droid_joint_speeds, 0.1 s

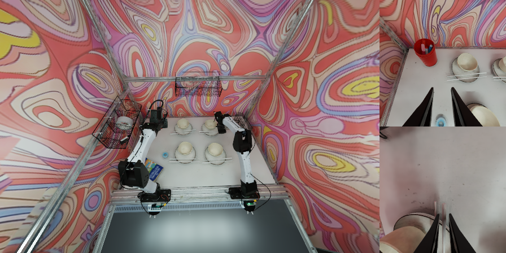R joints 12 139 124 -68 17 103, 501 -246 49, 18 -26 -95, -98 0 -19, 17. L joints -7 88 84 -36 -6 -5, 447 271 264, 77 0 -64, 1 -100 1, 30. Camera -125 76 882, 64 -2 -76, -3 -100 0

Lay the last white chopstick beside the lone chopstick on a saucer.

[0.01, -0.05, 0.44, -0.49, 0.00, 0.01, 0.83, 0.00, 0.00, 0.00, 0.00, 0.00, 0.00, 0.67]
